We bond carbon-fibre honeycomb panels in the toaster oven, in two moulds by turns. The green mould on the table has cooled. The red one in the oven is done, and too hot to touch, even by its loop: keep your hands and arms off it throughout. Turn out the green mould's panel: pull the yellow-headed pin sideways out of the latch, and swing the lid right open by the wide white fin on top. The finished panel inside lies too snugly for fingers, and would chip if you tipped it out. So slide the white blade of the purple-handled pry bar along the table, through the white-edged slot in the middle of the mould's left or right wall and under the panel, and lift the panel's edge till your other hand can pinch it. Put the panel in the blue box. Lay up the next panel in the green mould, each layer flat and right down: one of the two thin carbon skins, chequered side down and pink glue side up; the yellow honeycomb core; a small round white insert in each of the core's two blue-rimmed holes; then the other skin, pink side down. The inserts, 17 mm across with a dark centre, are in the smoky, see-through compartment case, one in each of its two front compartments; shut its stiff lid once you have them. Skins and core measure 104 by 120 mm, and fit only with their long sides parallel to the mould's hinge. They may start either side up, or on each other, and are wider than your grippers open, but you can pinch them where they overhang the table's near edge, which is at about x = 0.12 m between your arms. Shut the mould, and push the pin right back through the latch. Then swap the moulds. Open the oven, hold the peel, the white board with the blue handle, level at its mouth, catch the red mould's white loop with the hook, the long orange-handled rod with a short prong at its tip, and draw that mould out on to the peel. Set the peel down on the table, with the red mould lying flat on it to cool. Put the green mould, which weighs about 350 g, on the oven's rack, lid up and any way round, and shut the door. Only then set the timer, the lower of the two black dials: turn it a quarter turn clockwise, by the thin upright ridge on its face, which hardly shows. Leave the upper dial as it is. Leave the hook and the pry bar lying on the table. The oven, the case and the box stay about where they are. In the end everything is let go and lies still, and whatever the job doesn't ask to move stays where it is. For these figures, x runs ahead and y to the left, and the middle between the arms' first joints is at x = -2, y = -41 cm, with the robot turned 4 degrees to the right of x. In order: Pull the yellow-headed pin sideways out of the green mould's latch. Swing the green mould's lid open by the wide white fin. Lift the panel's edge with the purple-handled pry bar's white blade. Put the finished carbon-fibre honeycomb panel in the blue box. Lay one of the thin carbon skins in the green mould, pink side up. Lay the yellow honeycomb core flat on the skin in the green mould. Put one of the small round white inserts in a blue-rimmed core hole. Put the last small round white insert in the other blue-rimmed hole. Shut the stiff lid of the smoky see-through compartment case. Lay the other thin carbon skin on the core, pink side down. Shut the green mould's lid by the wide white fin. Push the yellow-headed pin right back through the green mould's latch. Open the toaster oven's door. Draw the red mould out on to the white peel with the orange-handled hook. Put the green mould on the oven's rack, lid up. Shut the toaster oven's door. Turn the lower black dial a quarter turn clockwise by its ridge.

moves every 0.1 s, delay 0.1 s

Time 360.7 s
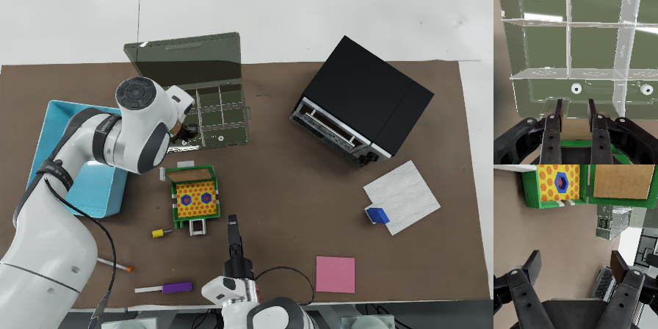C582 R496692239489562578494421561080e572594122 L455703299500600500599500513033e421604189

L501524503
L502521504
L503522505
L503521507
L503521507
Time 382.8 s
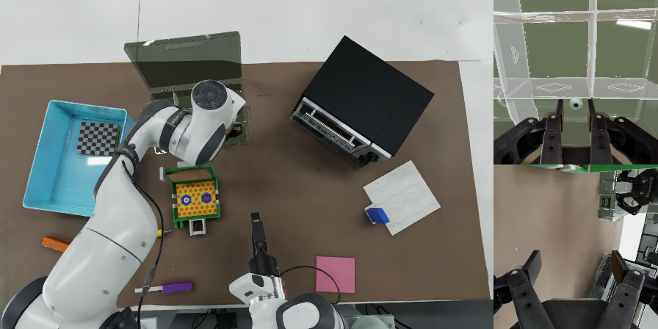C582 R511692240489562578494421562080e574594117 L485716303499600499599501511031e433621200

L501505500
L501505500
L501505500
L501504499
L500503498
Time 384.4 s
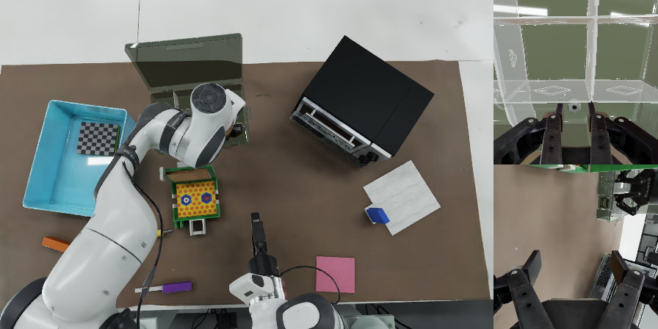C582 R511692240489562578494421562080e574594117 L485717304500600501599500512030e433621200

L499502497499500501471
L501501499499500501486
L501501499499500501486
L501501499499501501486
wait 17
L501496499
L501491499
L501477500
L501464502
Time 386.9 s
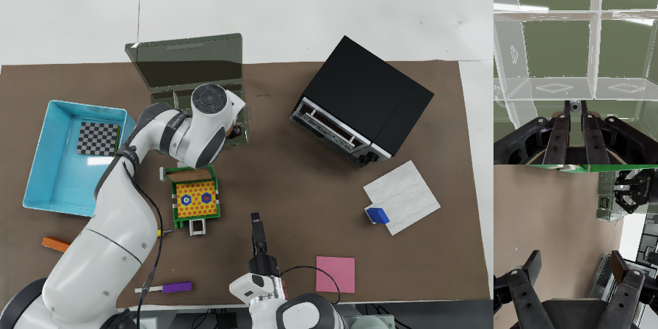C582 R511692240489562578494421562080e574594117 L485717303499600500599501512014e433620199

L502448503501500500490
L503436504502499499490
L507425494502495499490
L510419484502492499490
L512417471501488498490
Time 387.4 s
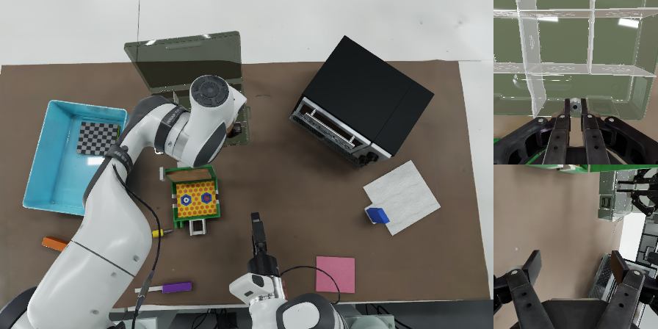C582 R511692240489562578494421562080e574594117 L485701300497600499599503515014e433614194

L511417462501486498490
L505424452501483498490
L498430444501481499490
L491447443501480499490
L485462445501481499490
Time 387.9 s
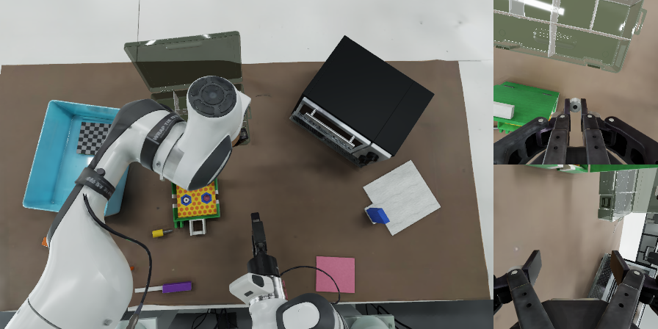C582 R511692240489562578494421562080e574594117 L489677283497600498593503536014e430602182

L482474449501481499490
L480490453502481498490
L480500458503480498490
L481506462503482498490
L483515469503484498490
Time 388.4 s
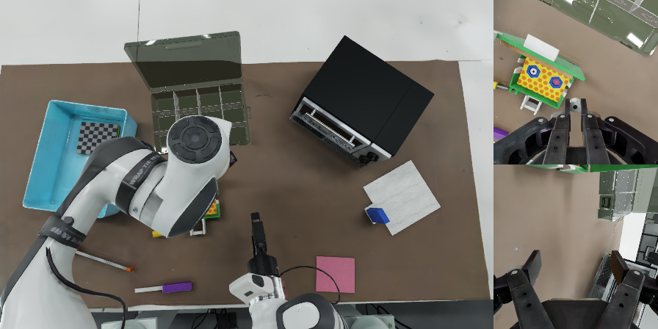C582 R511692240489562578494421562080e574594117 L482675267496600496583505556014e424592168

L486521475503486497490
L489527480504487497490
L494519487504490497490
L497521492504492497490
L500521495503494497490
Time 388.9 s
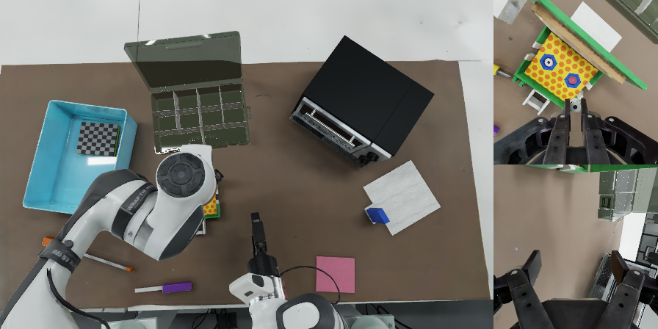C582 R511692240489562578494421562080e574594117 L475690257496600496571506571014e421588161

L501523498503494497490
L502520500503495497490
L504517503503496497490
L506512506503497497490
L508509508503498497490
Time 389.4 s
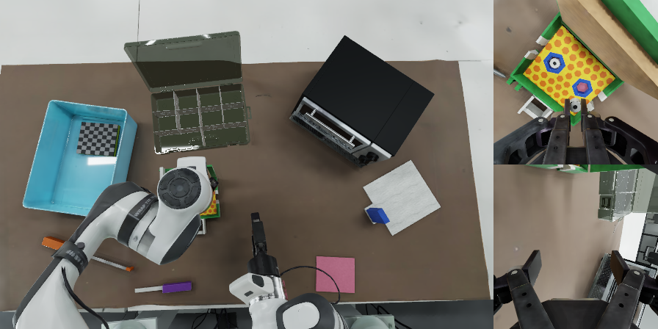C582 R511692240489562578494421562080e574594117 L473701253496600496566506575014e420588160

L509506510503499497490
L510503511503499497490
L510501511503499497490
L510500511503499497490
L510500512503500497490
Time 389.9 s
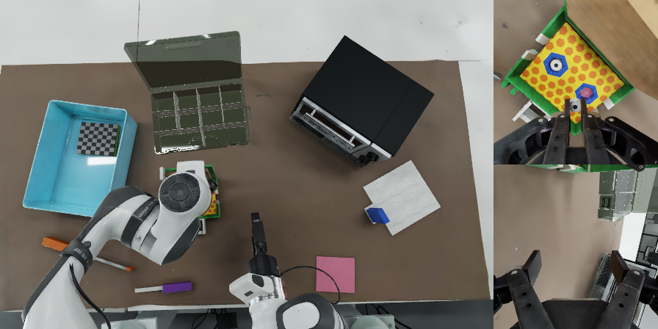C582 R511692240489562578494421562080e574594117 L472706252496600496564505577014e421588161

L510500512503500498490
L510498512503500498490
L511495513503500498490
L511493513503500498490
L511491514503501498490
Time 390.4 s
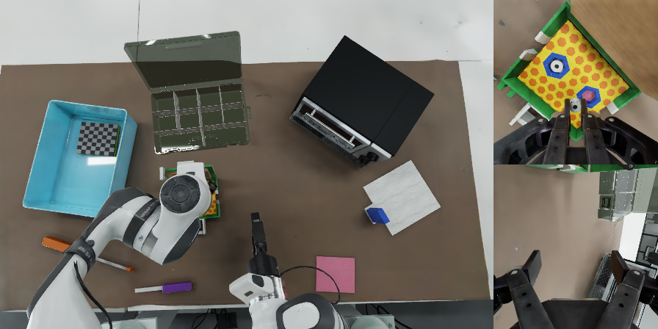C582 R511692240489562578494421562080e574594117 L471709251496600496563506577014e421588162

L511490514503501497490
L511490514503501497490
L510491512502501498490
L508492509
L506496505
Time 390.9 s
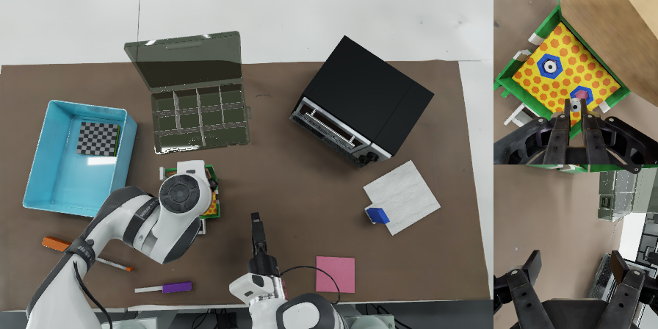C582 R511692240489562578494421562080e574594117 L473707254498600499563502578014e421588162

L504499502
L502502499
L500502498
L499501498
L498499498
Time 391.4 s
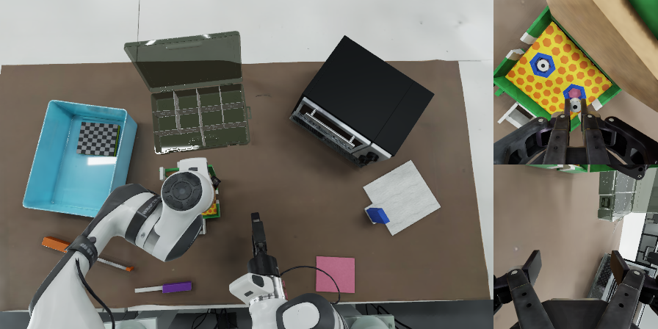C582 R511692240489562578494421562080e574594116 L475707255498600499563502577014e422589163

L498498499
L498498499
L499499500
L499499499
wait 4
L499501499
L499503500
L499508500
L499512500501500500490
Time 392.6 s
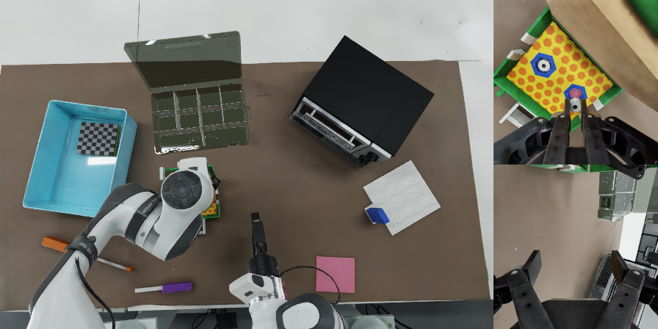C582 R511692240489562578494421562080e574594116 L474707255498600498564502577014e422589163

L499514500
L499516501
L500516502
L500515503
L500512503
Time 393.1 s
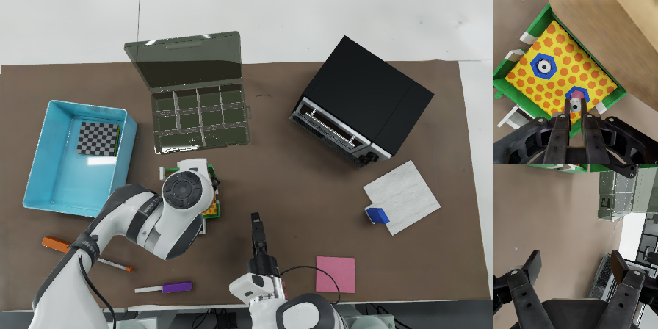C582 R511692240489562578494421562080e574594116 L474710254498600497564503577014e422589164

L500509503
L500508503
L500508503
L500510502
L499511501
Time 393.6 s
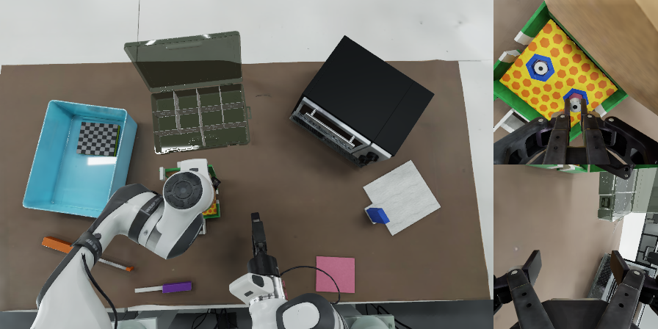C582 R511692240489562578494421562080e574594116 L474712255499600498564502577014e422590165

L499509501
L499506501
L499503502
L499503501
L499502501
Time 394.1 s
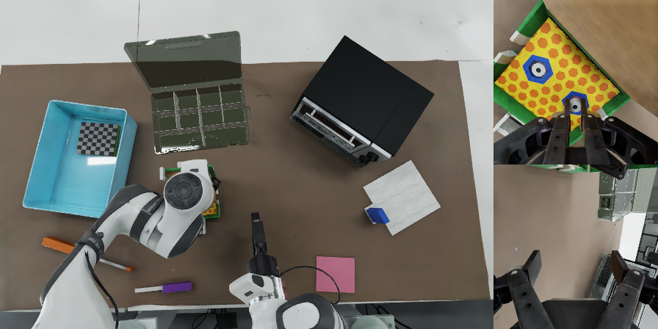C582 R511692240489562578494421562080e574594116 L474714255499600498564502577014e423590166

L499502501
L499501501
hold
hold
L499501501501500501516
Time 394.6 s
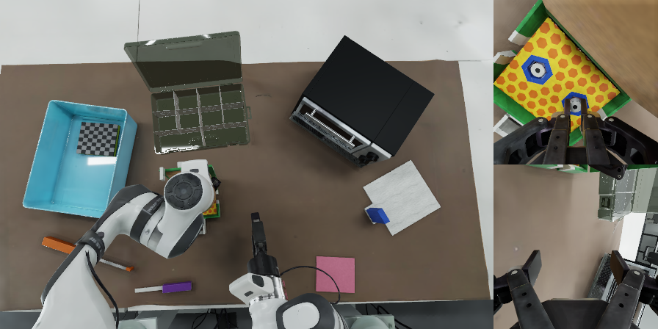C582 R511692240489562578494421562080e574594116 L474714255499600499564502577014e423590166

L499500501501500501516
L499501500501500500516
L499501500501500500508
L500500500
hold
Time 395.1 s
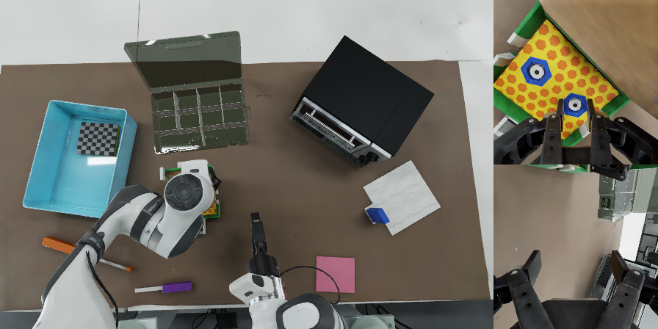C582 R511692240489562578494421562080e574594116 L474714256499600500564501577030e423590166

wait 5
L499496498
L499492498
L499481498
L500470498
L498452495501501501500
L496438490502503502500
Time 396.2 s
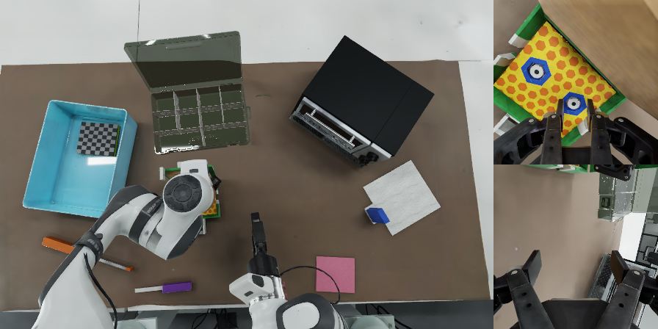C582 R511692240489562578494421562080e574594116 L474711256499600501564500577030e421589163

L494424494504506503500
L491415499505508504500
L489415514506510505500
L488419527506511505500
L487427541506511505500
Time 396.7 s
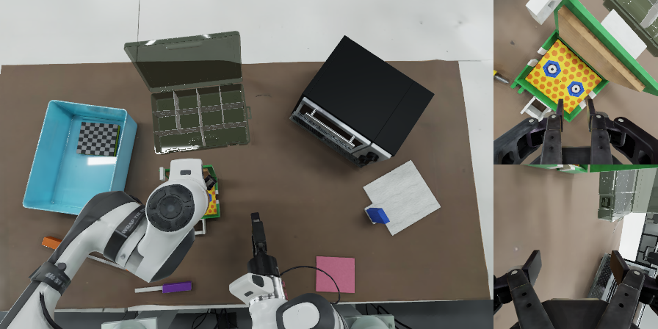C582 R511692240489562578494421562080e574594116 L472687257495599509569497573030e417585153

L486434551505511505500
L485440559505512505470
L486444563505512505470
L487449568505512506471
L488453571504512506488
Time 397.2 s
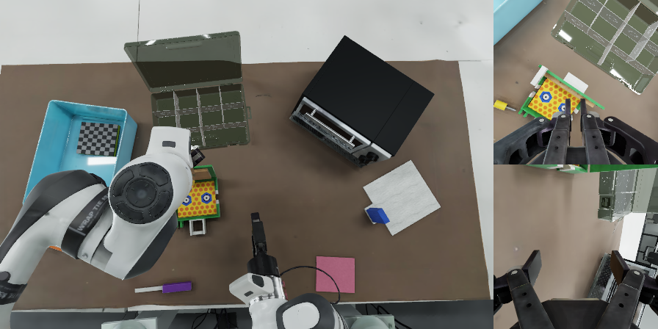C582 R511692240489562578494421562080e574594116 L465660276491597523578492562000e417586155

L489461566503511505500
L491468560503510505500
L491474555502509505500
L493481541501507504500
L493482540501508504500
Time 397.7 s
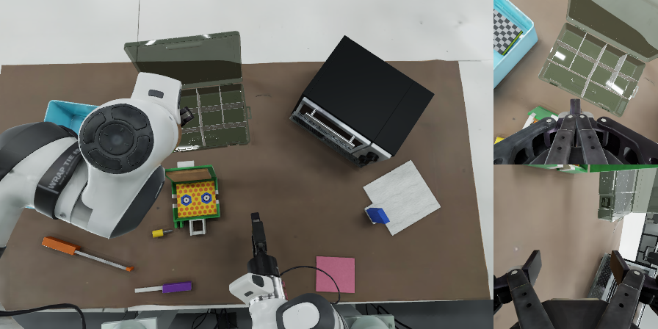C582 R511692240489562578494421562080e574594116 L461649295489594531584492554000e419589165

L491481542502508504500
L489480546503509504500
L490483540502507504500
L490486542502507504500
L489488546503508504500
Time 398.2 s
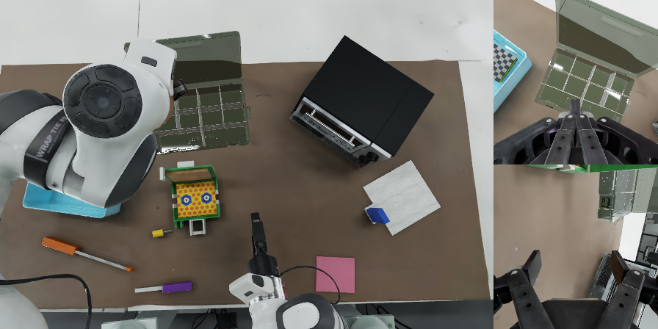C582 R511692240489562578494421562080e574594116 L458643310488592538588492546000e421594174

L488488550503509504500
L489490544503508504500
L488492547504508504500
L488494549505509504500
L487494553506510504500
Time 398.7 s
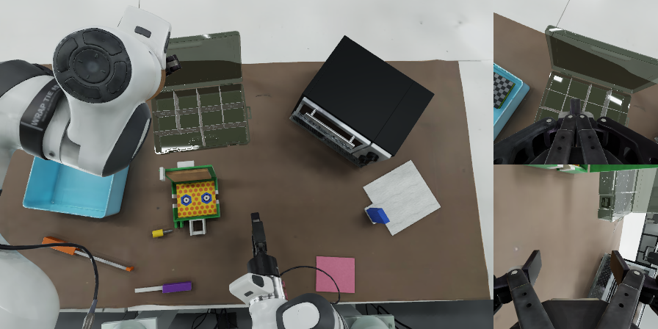C582 R511692240489562578494421562080e574594116 L455641323487589543592494539000e422599182

L488495545504509504500
L486499546505509504500
L485502548506509504500
L483505551507510505500
L484505543505509504500
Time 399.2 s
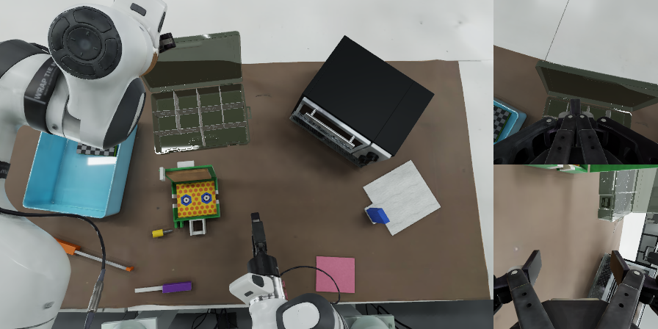C582 R511692240489562578494421562080e574594116 L451641339489585552596495529000e423607192

L482510542506509505500
L480514542507510505500
L478518543508511505500
L480515535505509504500
L479518528504507504500
